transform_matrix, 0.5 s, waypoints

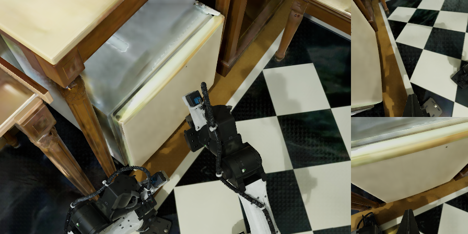R 223 84 450, 50 67 -55, 79 -62 -3, 0. L 63 121 301, 69 -43 -58, -61 -78 -13, 0. Camera -199 -26 1325, 43 15 -89, 33 -94 0
right matrix: 0.357 0.787 0.502 0.223 0.422 -0.616 0.665 0.084 0.833 -0.026 -0.552 0.450; gripper: 0.000
left matrix: 0.399 -0.607 0.687 0.063 -0.445 -0.783 -0.434 0.121 0.802 -0.133 -0.582 0.301; gripper: 0.000

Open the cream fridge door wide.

right matrix: 0.144 0.892 0.429 0.201 0.283 -0.452 0.846 0.222 0.948 0.000 -0.317 0.500
left matrix: 0.344 -0.627 0.699 0.064 -0.439 -0.766 -0.471 0.116 0.830 -0.145 -0.538 0.308
